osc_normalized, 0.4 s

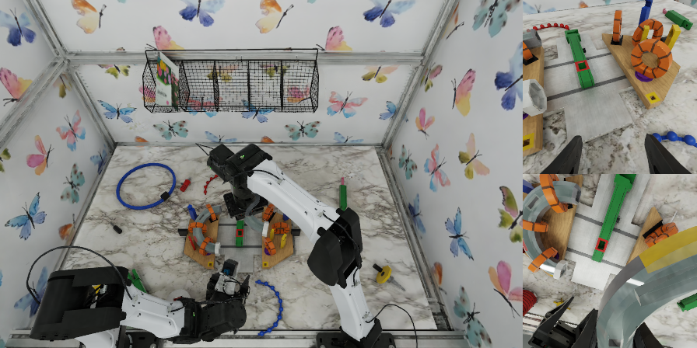R 294 -19 194, 12 1 -99, 35 -94 3, 29. L 170 9 59, 84 -32 -44, -36 -93 0, 60. Camera -122 -60 883, 63 0 -78, 0 -100 0

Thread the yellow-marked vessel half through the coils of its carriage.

[-0.031, 0.056, -0.269, -0.053, 0.119, 0.161, 1.00, 0.002, 0.003, -0.004, 0.003, 0.003, -0.003, -0.28]
